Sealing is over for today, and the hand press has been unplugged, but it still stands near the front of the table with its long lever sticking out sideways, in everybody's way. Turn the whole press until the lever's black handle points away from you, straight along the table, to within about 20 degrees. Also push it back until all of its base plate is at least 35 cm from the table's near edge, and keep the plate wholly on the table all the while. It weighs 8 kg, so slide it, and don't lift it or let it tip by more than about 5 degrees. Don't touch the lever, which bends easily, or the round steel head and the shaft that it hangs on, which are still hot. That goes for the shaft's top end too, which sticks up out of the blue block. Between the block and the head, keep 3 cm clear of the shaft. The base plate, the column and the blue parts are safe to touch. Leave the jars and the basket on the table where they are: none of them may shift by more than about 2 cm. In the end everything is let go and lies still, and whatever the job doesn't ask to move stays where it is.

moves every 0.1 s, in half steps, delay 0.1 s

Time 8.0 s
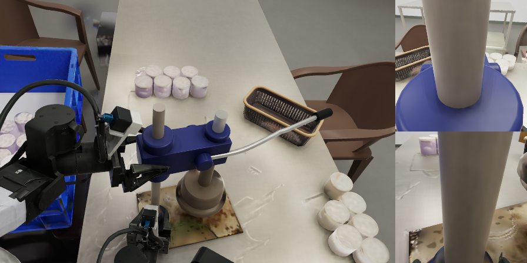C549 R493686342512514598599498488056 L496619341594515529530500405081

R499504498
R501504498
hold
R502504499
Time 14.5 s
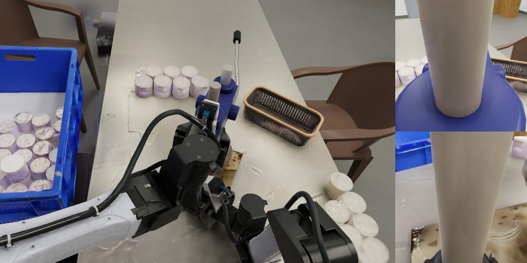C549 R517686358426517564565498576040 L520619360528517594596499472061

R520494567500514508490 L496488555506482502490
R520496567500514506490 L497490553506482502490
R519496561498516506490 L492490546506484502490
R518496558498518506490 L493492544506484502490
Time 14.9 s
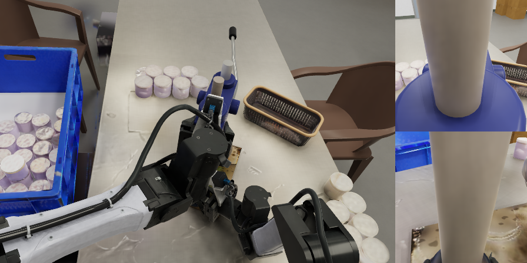C549 R518686362422517561561499579040 L521619365524517596597499476061

R516498558498518506490 L493494544503484503490
R516500560500516506490 L492494546503484503490
R515500555498518506490 L491494541506486502490
R512500551498518506490 L494496538506486502490
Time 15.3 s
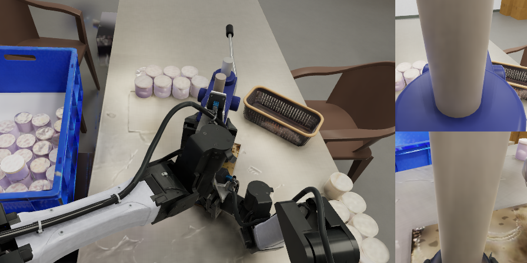C549 R519686364420516558559499581040 L522619367521517596598499479061

R513502547498518506490 L497498536503486503490
R511502546499518504490 L495498534503486503490
R509502544497520503490 L494496531506488502490
R508502541497522503490 L492496529506488502490
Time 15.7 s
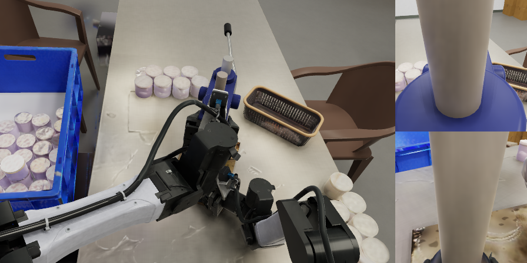C549 R520686365419515557557499582040 L523619368519517597598499481061

R506502539499522504490 L491498529505490503490
R506502541497522503490 L491498529505490503490
R506504539497522503490 L491498529505490503490
R506502539497522503490 L491498529505490503490
R506502541497522503490 L491498529505490503490
R506502541497522503490 L491498529505490503490
R506502541499522504490 L491498529505490503490
R506502541499522504490 L491498529505490503490
R508502541497522503490 L491498529505490503490
R506504539497522503490 L491498529505490503490
R507502537499522504490 L489498528505490503490
R507502535497522503490 L489498528505490503490
R509504537497522503490 L488498532505490503490
R511502538497522503490 L485498533505490503490
R513502547497520503490 L486498540505490503490
R515502555497518503490 L484498545505488503490
R518500567499516504490 L486498552505486503490
R520500575499516504490 L487498557503484503490
R522500576499514504490 L487496557503484503490
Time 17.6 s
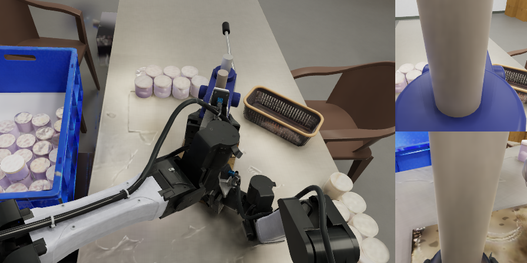C549 R520686367417515554555499584040 L523619370517516597598500483061

R520498573499514504490 L486494554503482503490
R521498570499514504490 L488492553503482503490
R524496568499514504490 L489490551503480503490
R522498566497512503490 L490490553504478501490
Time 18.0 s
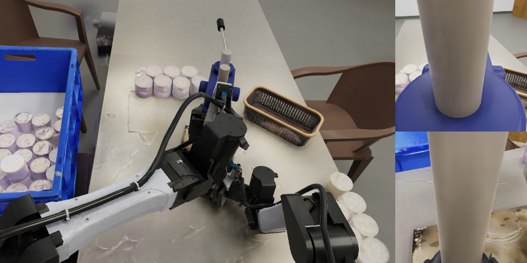C549 R521686371414515549549500587040 L524619375512517598599500488061

R520498565497512503490 L488492553506478502490
R518498558497516503490 L484492545506480502490
R515500555498516501490 L483494543506482502490
R513502555498516501490 L483494543504480501490
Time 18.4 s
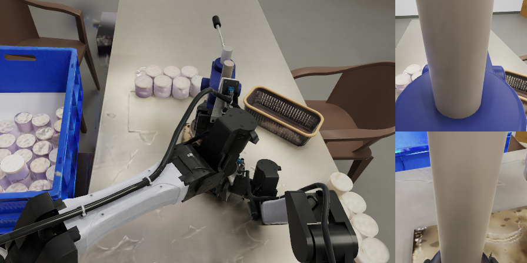C549 R523686374412515544545500589040 L526619378507517598600500493061

R513502555498516501490 L482496545506480502490
R509502552498518501490 L479496540506482502490
R506504547498514501490 L482498537506482502490
R507504543498508501490 L485498535504482501490
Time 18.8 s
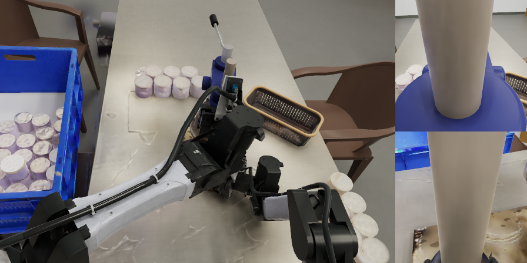C549 R525686375410514541542500591040 L528619380504517599600500496061

R506506541498508501490 L485498533504484501490
R503504538498512501490 L482498528504486501490
R499504535498514501490 L479498526504488501490
R499506535498514499490 L479500526504488501490
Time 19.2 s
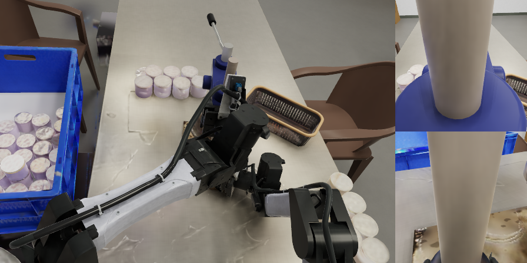C549 R526686376409514539539500592040 L528619381501516599600500499061

R499506535498516499490 L479498526504488501490
R499504535498516499490 L479500526503488503490
R498506532498516499490 L477500525503490503490
R498504531496516499490 L477498523504490501490
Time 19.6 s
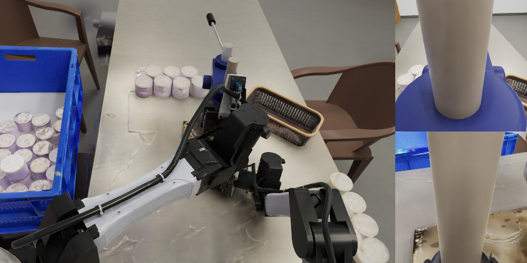C549 R526686377409513538538501592040 L529619381501516599600500499061

R498506531496516499490 L478500521503490503490
R498506531496516499490 L478500521503490503490
R498504531496516499490 L478500521503490503490
R496504530496516499490 L478500521503490503490
R499504529496516499490 L478500519503490503490
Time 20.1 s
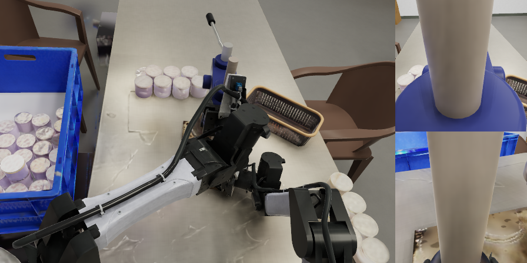C549 R526686377408513538538501592040 L529619381501516599600500499061

R497506528496516499490 L481500518503492503490
R497506528496516499490 L479500517501492502490
R497506528496516499490 L479500517501492502490
R497506526497516497490 L479500517501492502490
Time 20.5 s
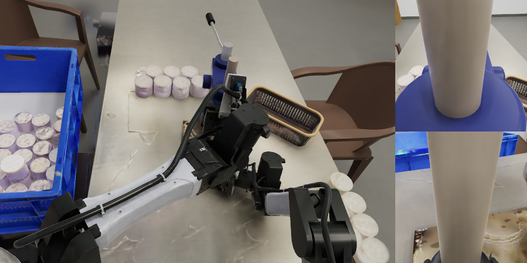C549 R526686377408513538538501593040 L529619382500516599600500499061

R497506526497516497490 L479500517501492502490
R497506526497516497490 L479500517501492502490
R497504526497516497490 L479500517501492502490
R497504526497516497490 L479500517501492502490
R497504526497516497490 L479500517501492502490
R497506526497516497490 L479500517501492502490
R498504514498508499490 L489498510502496501490
R500504500500500500490 L499494502502498499490
R499504502498502499526 L499494504502498499527
R499504502498502499526 L497494503502498499527
R499504502498502499523 L497496503502500501523
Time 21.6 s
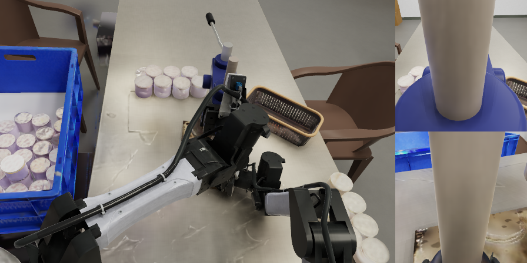C549 R526686376408513536537501593053 L528618382499514599600499501075

R505496512501508498500 L510508494
R505494514498510499500 L522512485497508503500
R506494516498510499500 L527514484495510503500
R506496516498510499500 L524514486495510503500
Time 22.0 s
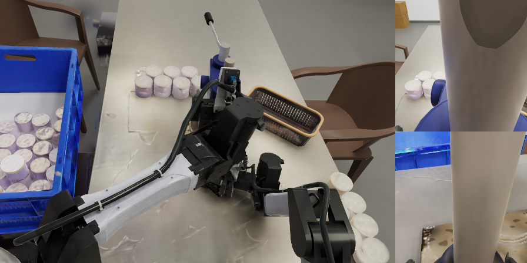C549 R525687375407513534534500594065 L525616384496512599600499505087

R516488510498510499500 L520510472496508501500
R528478505498508499500 L517506457498506501500
R543466495500506500500 L513500435
R551454486 L501470424502504494500
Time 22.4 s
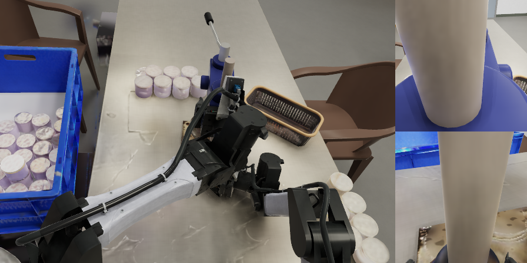C549 R526687376408514536536501593065 L528622381497516599600504502087

R548452490 L489444437505500489500
R544444491508502500500 L483432444508498486500
R539440492510500501500 L481444452507496487500
R537434491513498499500 L486462451504496491500
